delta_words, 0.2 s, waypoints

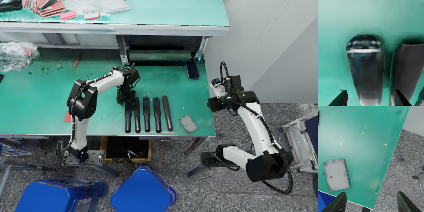R 301 774 414, -14 91 40, 94 0 33, 63. L -164 916 477, 1 99 -16, 100 0 3, 58. Camera 951, 2 89 45, 100 -2 0

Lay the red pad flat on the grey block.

R right 0 open 1 L left 4 up 39 near 6 tipnear 1 ccw 1 open 1
